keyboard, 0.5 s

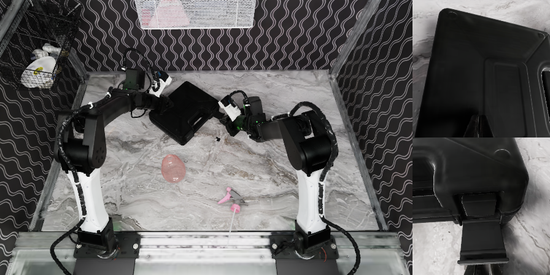R 52 836 574, -63 57 54, 67 5 74, 11. L -156 772 609, 60 68 42, 75 -29 -60, 3. Camera 852, -2 86 51, 100 2 0

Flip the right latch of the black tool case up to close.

R> a11 r2 w9 i1 x1 L> a1 x1
